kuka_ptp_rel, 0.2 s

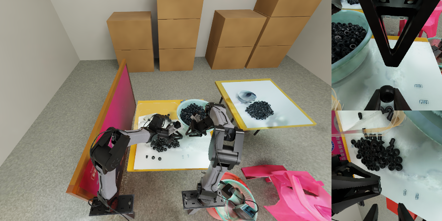R joints -13 101 79 -75 -36 -11, 309 -196 134, 4 60 -80, -6 -79 -60, 27. L joints -36 110 63 9 45 27, 312 -145 109, 3 -89 -45, -100 -4 2, 18. Camera -130 -35 831, 67 -4 -74, -6 -100 0

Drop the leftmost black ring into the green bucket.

R: PTP_REL {A1 -0.05, A2 -0.10, A3 -0.29, A4 0.22, A5 0.08, A6 0.30}
R: GRIP(28.0)
L: PTP_REL {A1 -0.06, A2 0.00, A3 -0.17, A4 0.45, A5 -0.11, A6 -0.26}
L: GRIP(0.0)
